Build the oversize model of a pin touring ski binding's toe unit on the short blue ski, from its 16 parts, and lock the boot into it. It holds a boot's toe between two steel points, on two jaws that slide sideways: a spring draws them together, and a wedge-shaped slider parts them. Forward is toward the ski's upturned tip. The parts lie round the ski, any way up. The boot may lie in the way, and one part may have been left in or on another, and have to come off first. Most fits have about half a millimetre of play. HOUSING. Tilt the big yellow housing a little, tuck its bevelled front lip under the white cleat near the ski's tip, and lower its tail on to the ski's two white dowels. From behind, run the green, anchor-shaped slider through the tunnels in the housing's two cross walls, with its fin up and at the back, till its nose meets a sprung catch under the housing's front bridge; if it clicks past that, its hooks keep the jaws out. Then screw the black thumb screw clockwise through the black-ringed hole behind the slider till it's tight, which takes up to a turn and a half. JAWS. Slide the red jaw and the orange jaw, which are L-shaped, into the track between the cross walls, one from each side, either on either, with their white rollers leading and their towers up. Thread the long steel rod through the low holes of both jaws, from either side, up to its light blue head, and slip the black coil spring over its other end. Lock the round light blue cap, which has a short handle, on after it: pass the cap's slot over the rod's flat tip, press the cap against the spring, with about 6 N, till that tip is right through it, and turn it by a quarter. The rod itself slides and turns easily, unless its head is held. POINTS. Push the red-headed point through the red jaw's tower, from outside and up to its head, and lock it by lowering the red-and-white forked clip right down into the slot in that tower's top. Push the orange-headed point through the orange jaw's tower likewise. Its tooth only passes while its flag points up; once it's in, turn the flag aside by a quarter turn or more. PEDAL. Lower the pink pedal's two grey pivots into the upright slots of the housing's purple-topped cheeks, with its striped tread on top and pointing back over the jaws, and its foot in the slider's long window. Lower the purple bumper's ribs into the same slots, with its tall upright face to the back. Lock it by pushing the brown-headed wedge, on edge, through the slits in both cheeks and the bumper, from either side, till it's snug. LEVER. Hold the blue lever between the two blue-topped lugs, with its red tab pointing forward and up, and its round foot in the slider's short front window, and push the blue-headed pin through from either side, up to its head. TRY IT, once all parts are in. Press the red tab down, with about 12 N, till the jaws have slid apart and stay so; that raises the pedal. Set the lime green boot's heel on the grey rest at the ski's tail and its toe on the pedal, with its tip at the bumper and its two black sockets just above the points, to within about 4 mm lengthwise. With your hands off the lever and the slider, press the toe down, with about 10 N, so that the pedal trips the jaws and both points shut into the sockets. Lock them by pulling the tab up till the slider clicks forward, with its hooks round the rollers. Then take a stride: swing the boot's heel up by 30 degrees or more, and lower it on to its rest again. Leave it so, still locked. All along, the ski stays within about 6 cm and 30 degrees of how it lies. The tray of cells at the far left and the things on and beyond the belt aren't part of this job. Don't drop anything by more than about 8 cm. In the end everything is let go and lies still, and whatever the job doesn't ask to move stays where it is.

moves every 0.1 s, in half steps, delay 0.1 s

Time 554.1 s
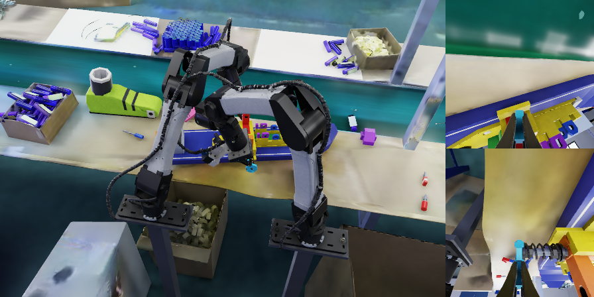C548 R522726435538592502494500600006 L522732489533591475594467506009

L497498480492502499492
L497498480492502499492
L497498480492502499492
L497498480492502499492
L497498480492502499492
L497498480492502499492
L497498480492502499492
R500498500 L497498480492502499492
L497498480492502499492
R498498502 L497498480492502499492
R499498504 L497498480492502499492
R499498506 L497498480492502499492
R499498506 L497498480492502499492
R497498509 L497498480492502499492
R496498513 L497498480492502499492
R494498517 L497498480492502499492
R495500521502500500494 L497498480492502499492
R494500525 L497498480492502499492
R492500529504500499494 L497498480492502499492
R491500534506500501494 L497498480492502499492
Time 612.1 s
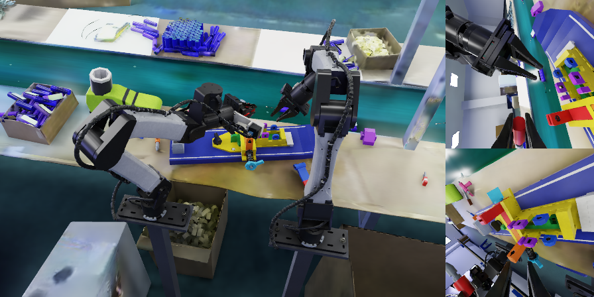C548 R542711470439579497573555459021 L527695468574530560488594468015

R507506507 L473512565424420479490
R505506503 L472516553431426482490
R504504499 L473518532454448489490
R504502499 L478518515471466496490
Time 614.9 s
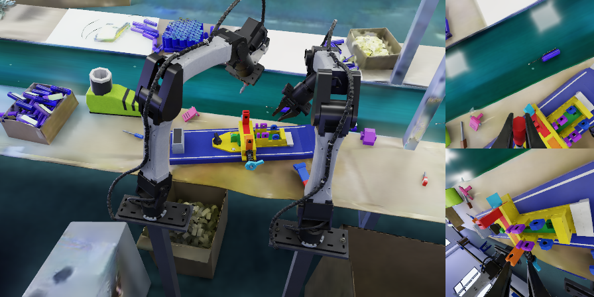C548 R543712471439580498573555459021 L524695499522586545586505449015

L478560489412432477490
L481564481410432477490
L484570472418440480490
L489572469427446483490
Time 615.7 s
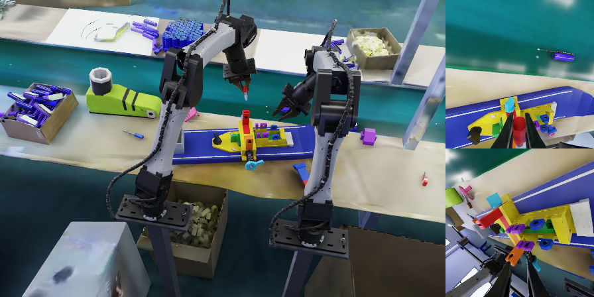C548 R543712471439580498573555459021 L522712501525597505597475503015

L499554494491498497490
L497554494492500499490
L495540495492500499490
L495524495493500497490
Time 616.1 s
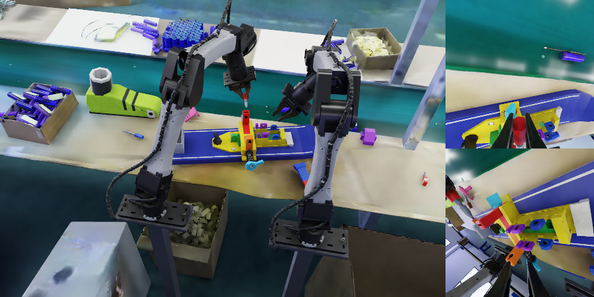C548 R543712471439580498573555459021 L522717501526597504597474504015

L495520493494500499490
L492522489492500499490
L492518489492500499490
L490518487490500502490
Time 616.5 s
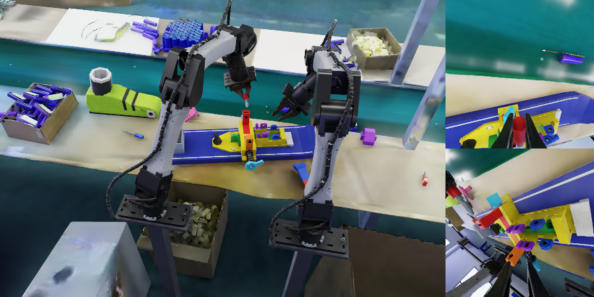C548 R543712471439580498573555459021 L522718502527596505596473504015

L492512489492500501490
L495508491494500501490
L497508490494502501490
L497508492
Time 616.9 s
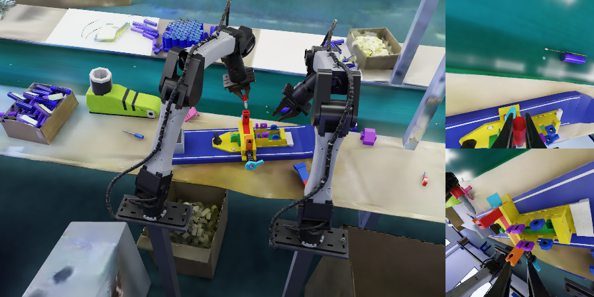C548 R543712471439580498573555459021 L522719501527596503596473505015

L497504494
L498504498
L498504498
L498504500
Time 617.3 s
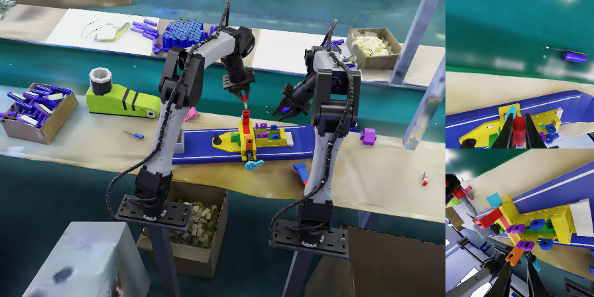C548 R543712471439580498573555459021 L522719501527596502596473505015

hold
hold
hold
hold
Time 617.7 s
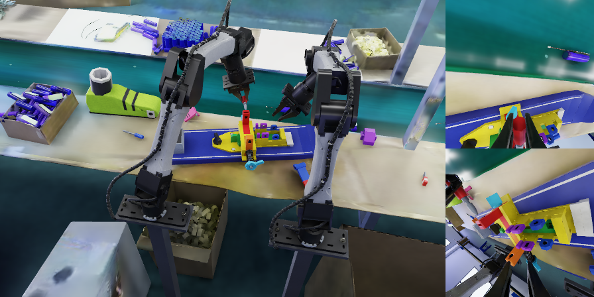C548 R543712471439580498573555459021 L522720501527596502596473505015

hold
L499504496498500500490
L499508494496498501490
L498514490492498499490
L498516488492498499490
L498514488494498499490
L498508488
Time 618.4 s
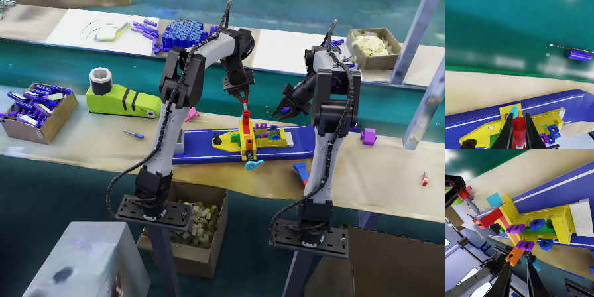C548 R543712471439580498573555459021 L521722499527596499596473506015

L501502494
L502494498
L504490501
L504490499
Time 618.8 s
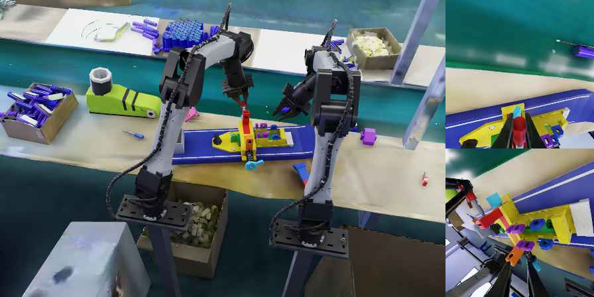C548 R543712471439580498573555459021 L521723498526596497596474506015

L504490499
L504490501
L502490500
L502490500
L502492500
L502490500
L502490500
L502490500
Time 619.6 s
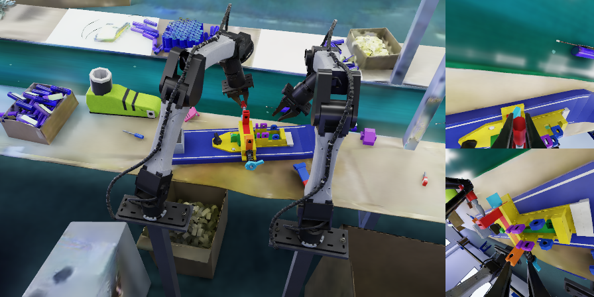C548 R543712471439580498573555459021 L521723498526596497596474507015

L502490500
L500490500
L500492500
L500496500
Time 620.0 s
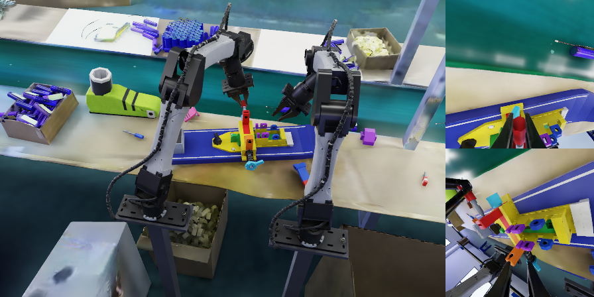C548 R543712471439580498573555459021 L521722498527596498596473507015

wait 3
L500502500
L502500502
hold
L502500502
L502500502
L502500502
L502500500
L502500498
L501502492
L500502488
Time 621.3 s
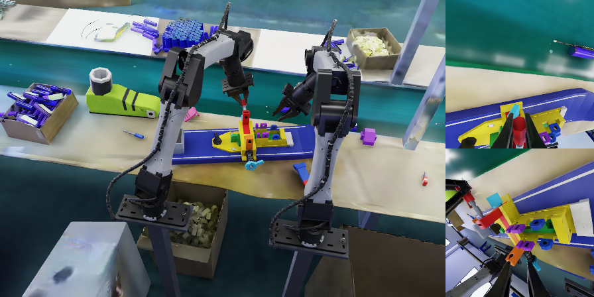C548 R543712471439580499573555459021 L521722498527596498596473507015

L500500484
L501496482500502500490
L501498482
L503500479498502500490
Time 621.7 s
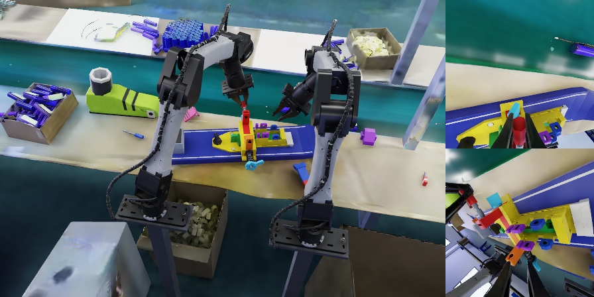C548 R543712471439580499573555459021 L521722496528596498596473507015

L503500477
L501502478496502501490
L498502476
L499502478
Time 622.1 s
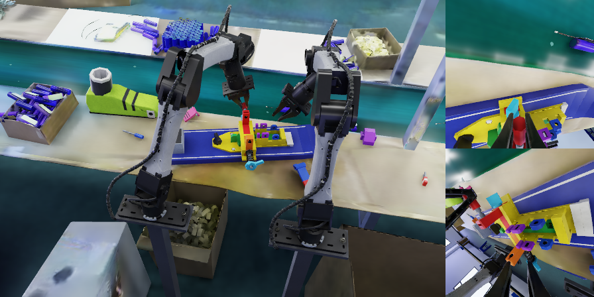C548 R543712471439580499573555459021 L522722494528596497596472507015

L498502476
L498502476
L499502478
L499502478
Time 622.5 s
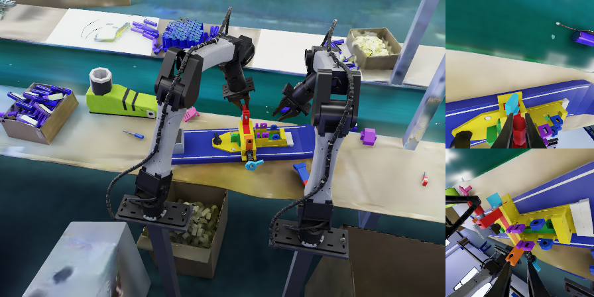C548 R543712471439580499573555459021 L522722491528596496596472507015

L499502478497500505490
L498504474493502505490
L496504476493502505490
L497504478492502503490
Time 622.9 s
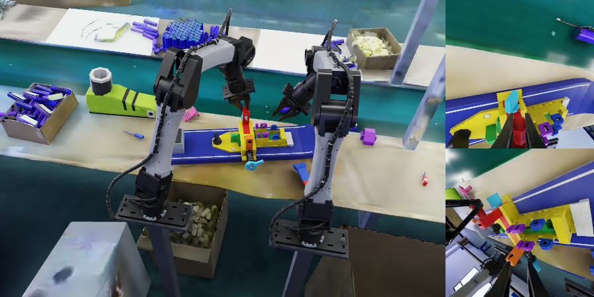C548 R543712471439580499573555459021 L522722490528596497596472507015

L497504478492502503490
L497504478492502503490
L497504478492502503490
L497504478492502503490
L497504478494502503490
L497504480494502503490
L497504480492502503490
L497504480492502503490
L497504480492502503490
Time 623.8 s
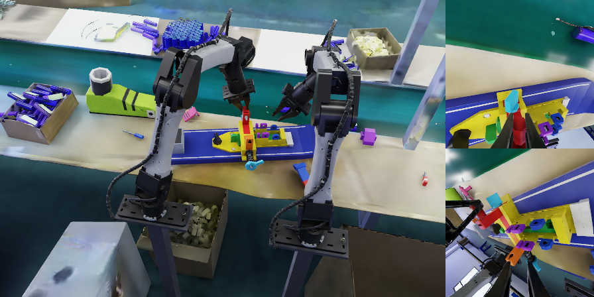C548 R543712471439580499573555459021 L522722490528596498596472507015

L498502490496500503490
L500500500500500500490
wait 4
L500500500500500500514
L500500500500500500512
L500500500500500500510
L502496516506498497500
L502496516506500497500
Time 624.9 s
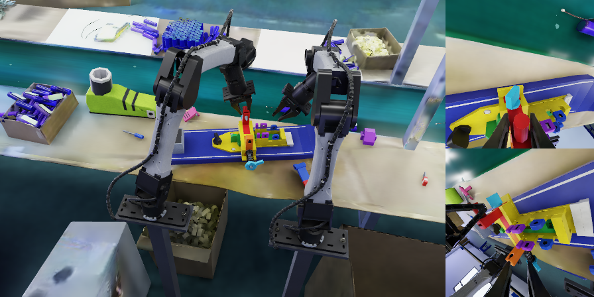C548 R543712471439580499573555459021 L522722488527596495596473507027

L502498516506498497500
L502496516506498497500
L502498514
L502498514
L504498512
L503498508
L503498506
L501498506
hold
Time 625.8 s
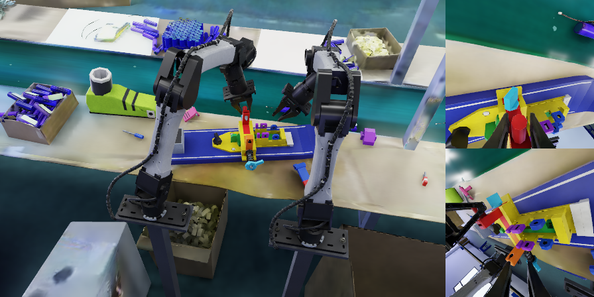C548 R543712471439580499573555459021 L522722489528596496596472507027

hold
hold
R515502494501500496513 L494486501500500500507
R532506487503500493513 L490470502500500500507
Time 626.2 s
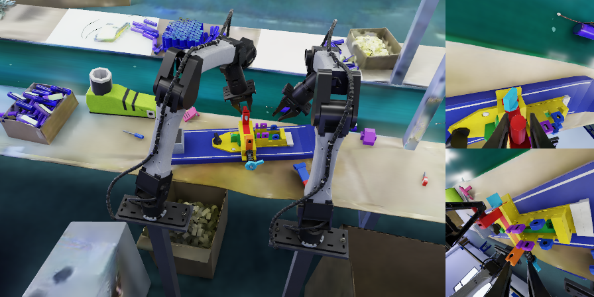C548 R543712471439580499573555460027 L522722489528596496596472507029

R561510475508500487507 L484458500
R585518463509500480500 L478448503500502502500
R614526450512500472500 L459456498499504504500
R631532446515498467500 L444468492495506507500
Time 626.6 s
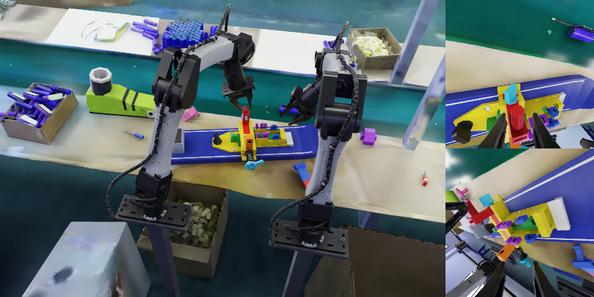C548 R554712466444583504575553460034 L521716490529596498596471507033

R647536439517496463500 L417490484491510509500
R654536438518494459500 L400502481490512512500
R654538438520492459500 L370516471486518516500
R654538438518490457500 L351522466485522519500
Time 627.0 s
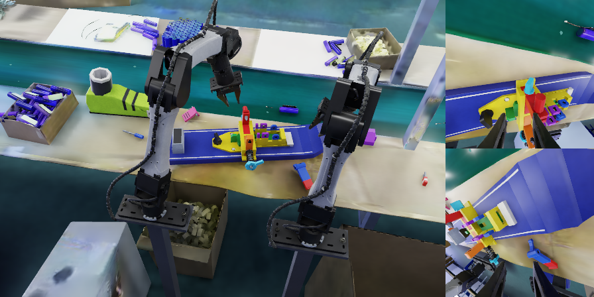C548 R578715456458590515581544461034 L507715489526596494597475506033

R654538438518490457500 L332526463483524521500
R657536440518488457500 L324526462483528521500
R657536440518488457500 L328524459483530521500
R657534440518488457500 L334522459483532521500
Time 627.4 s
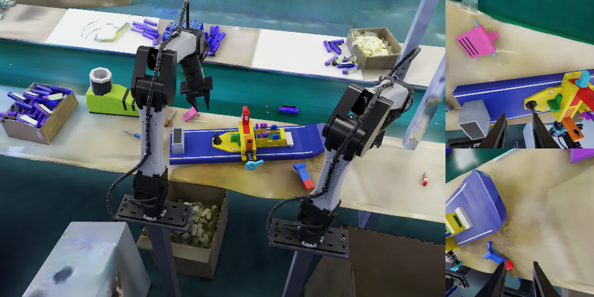C548 R603719445475594525587533463034 L480719486517598486599484503033

R657534440516488457500 L350520458483532519500
R657536442516488457500 L360518461483530519500
R651540445514488461500 L381516463484528515500
R648546447513490464500 L398516465484526513500
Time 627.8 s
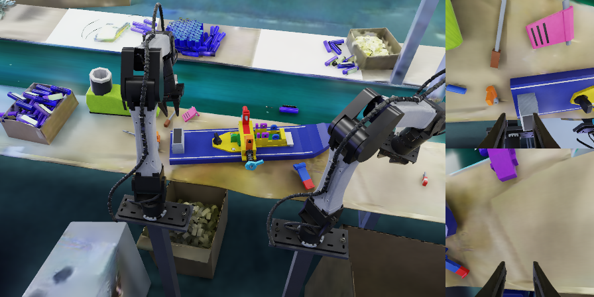C548 R626722434494594534592518465034 L457722483508598481599491495033

R635542457513490468500 L432522466485522510500
R627530469516490469500 L459530468487518506500
R611522483516490471500 L480526473488514504500
R597520489514492476500 L488514486492510503500
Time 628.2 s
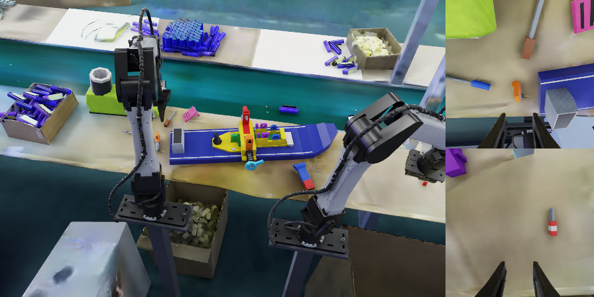C548 R646727424508591540594506466034 L449725479503597476599494488033

R569526502510492484500 L491506493494506503500
R548532513509494491500 L493504493494504503500
R529528516505494495500 L493504493494504501500
R518522513506496497500 L495504493494504501500
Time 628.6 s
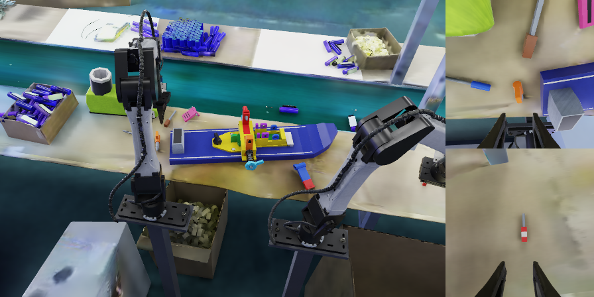C548 R652730424512590542595502468034 L449725479502597476599495487033

R514518510 L495504493494504501500
R509518509 L495504493
R507518507 L497504492
R505520507 L499504494
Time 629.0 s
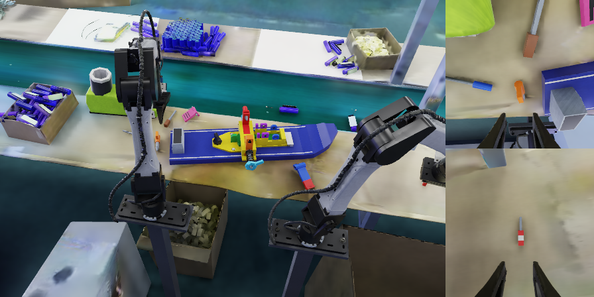C548 R654730425513589543595501469034 L448725479501597476599495486033

R505518505 L501504494
R503510504 L501504496
R502502502
hold
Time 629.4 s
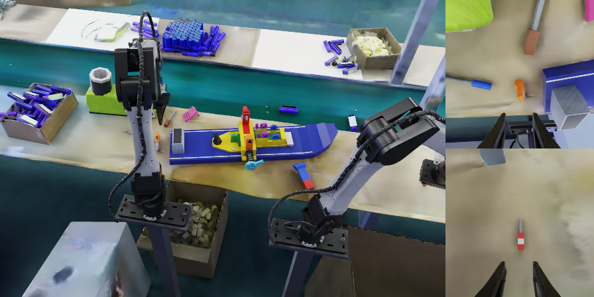C548 R654732425512589544595502469034 L448726478501597474599495486033

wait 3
R505508507494502501500 L502510498
R508516513490502503500 L505522493498502500500
R511528517490500503500 L504534489
R506536515492502503500 L504544487
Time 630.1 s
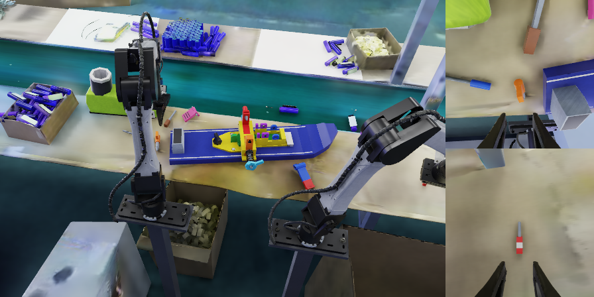C548 R655734428511589544596503471034 L448728476501596472599494486033

R503538510492504501500 L503546491
R505534507494504499500 L502542498
R503532506494504499500 L502536502
R498532502492504501500 L503530504
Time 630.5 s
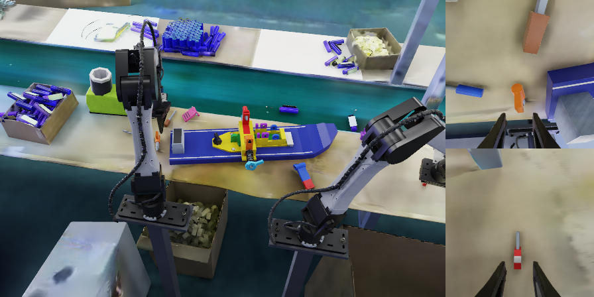C548 R657737430512589544596501471034 L449733475501596471599494486033

R494530499492504503500 L503524504
R491528497492504503500 L501520504
R491524495492504503500 L500516502
R491522493493504505500 L502512502
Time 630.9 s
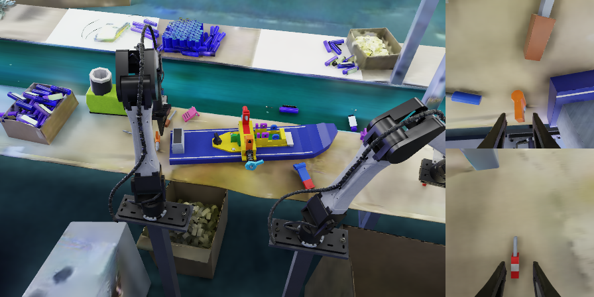C548 R657738431513589544596501471034 L449734475501596472599494486033

R489520494493504505500 L502510500
R489520494493504505500 L502510500
R489518494493502505500 L502510500
R491516495494502503500 L502508500
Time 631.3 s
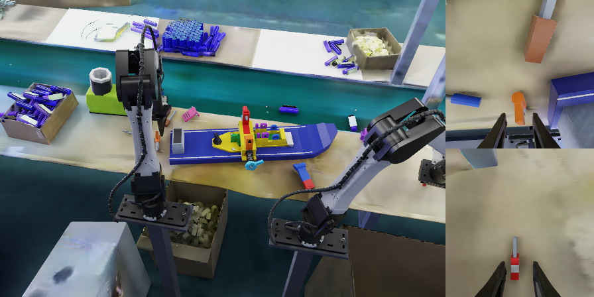C548 R657739430512590542595501470034 L448735475501596472599495486033

R491512495 L500504502
R495508497
hold
R502496502
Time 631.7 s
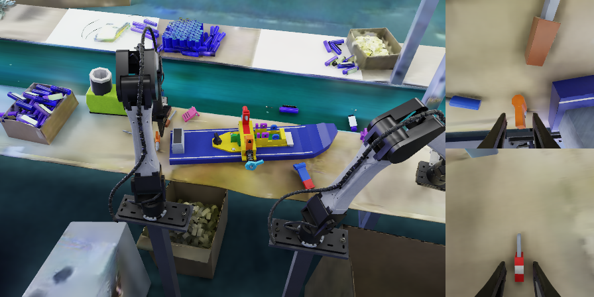C548 R656741430511591540595502469034 L448736475501596473599495485033

R502496502
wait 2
R502498500500500500466 L500500498498500500467
R500498500500500500466 L500500498498500500467
R500498502500500500487 L502500498498500498487
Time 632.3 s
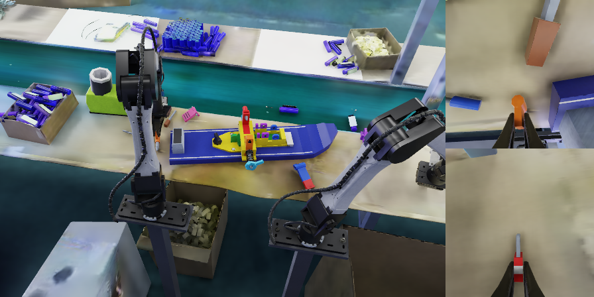C548 R656741430511591540595502469008 L448736475501596473599495485007

R500498500500500500492 L500500498498498498494
R502498500500500500492 L502500498498500498494
R502498500500500500492 L502500498498500500494
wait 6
R502482500 L500486498
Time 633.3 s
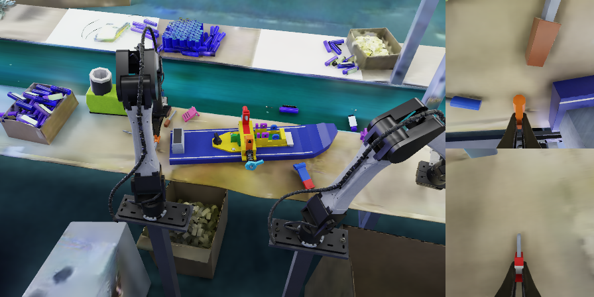C548 R656741430511591540595502469008 L448736475501596473599495485008

R500468500 L500474500
R498448500498502502492 L502456502507498495493
R494432501495504505492 L505440507515496490493
R486410502491508509492 L516420510529494479493
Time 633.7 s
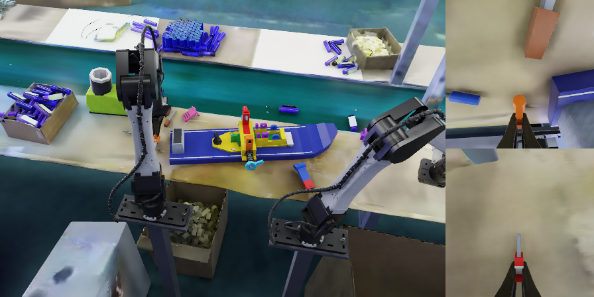C548 R657735430509592539595504468008 L449733474503596471599493486008

R476392504488512514492 L526398514544492469493
R468384501486514516492 L533392517551490464493
R461386498485516519492 L538400510549490462493
R456400492485516521492 L541418506543492463493
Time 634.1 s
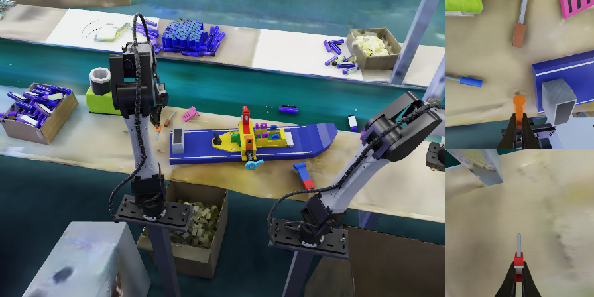C548 R657719433507594534593506463008 L452719475518598492598481489008

R456414489485516522492 L539428506539494464493
R456428489487514522492 L540422512545492463493
R460442488487512520492 L543410518553492460493
R462458490487510520492 L543406520555492461493
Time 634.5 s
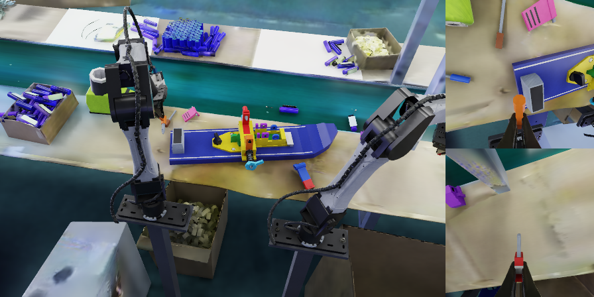C548 R655706433505595530590509458008 L456711474532595505595469490008

R466470491487510520492 L542406524555492461493
R469476493487508520492 L536420525547494466493
R472476492489508518492 L530434524540494472493
R473470494490508514492 L522450523532496481493
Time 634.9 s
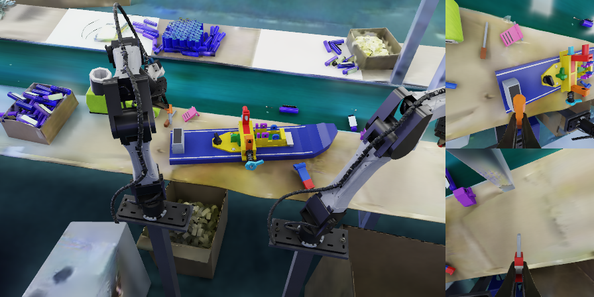C548 R653700433500597526588512454008 L461702474545587522589457487008

R473462494492510511492 L513462520526496486493
R469450497494510503492 L507468519521498491493
R465442499498512498492 L505472517519498495493
R448432506501514492492 L505472517519498495493
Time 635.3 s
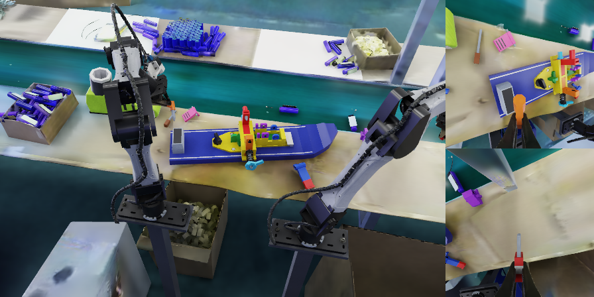C548 R651694434500597524586513450008 L462700474548584524588454487008

R433408514506518483492 L505472517520498497493
R416402521508518485492 L504476516518500497493
R406416522509518493492 L502484510512500498493
R404452523507520505492 L499494506506500499493
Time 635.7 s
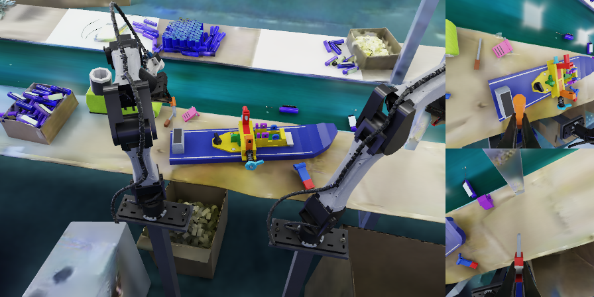C548 R640681439508596528584509446008 L463697476549582531587454484008

R402486523504520514492
R387498531503522522492
R374494537504524526492
R355486546509524531492
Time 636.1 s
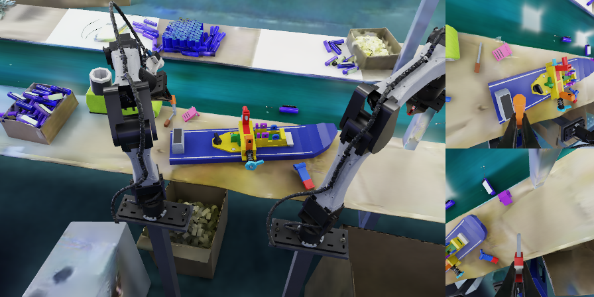C548 R623680445500596526579516440008 L463697477549581532587454484008

R342486550510526537492
R330488554509526547492
R327488557506526554492
R327490557501526561492
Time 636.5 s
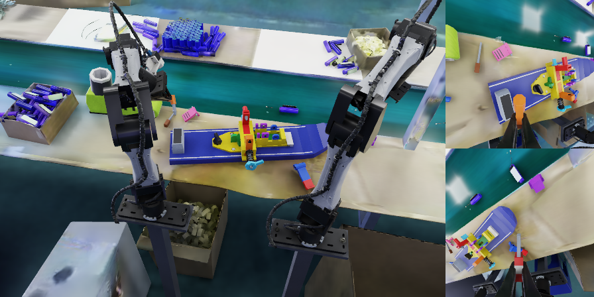C548 R598679455485595529570531436008 L463697477549581532587454484008

R324492555496526565492
R324490553486524569492
R324490555479524572492
R325494561469524574492
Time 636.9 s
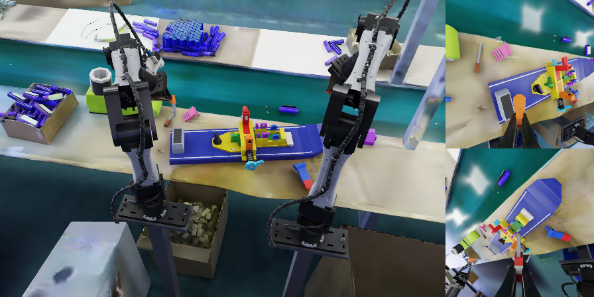C548 R566679466456586524551546427008 L463697477549581532587454484008

R328494565461524575492
R329500562448526573492
R331504562438526570492
R349538555421530563492
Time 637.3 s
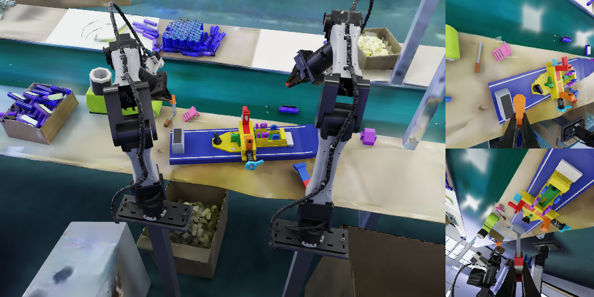C548 R543682475434574510532540414008 L463697477549581532587454484008

R366568547407532557492
R404578531422530544492
R433570524445528537492
R458550515470522529492
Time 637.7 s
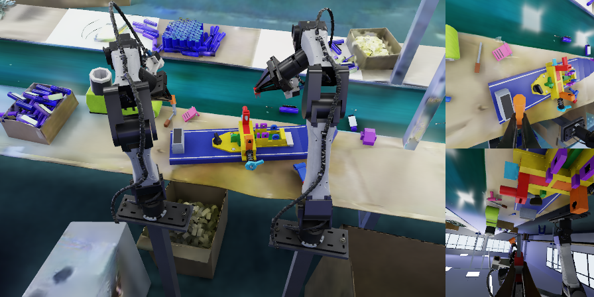C548 R525696481420559492515506401008 L463697477549581532587454484008

R468538515484518525492
R476530514494512517492
R481528509498508512492
R487514506502504510492
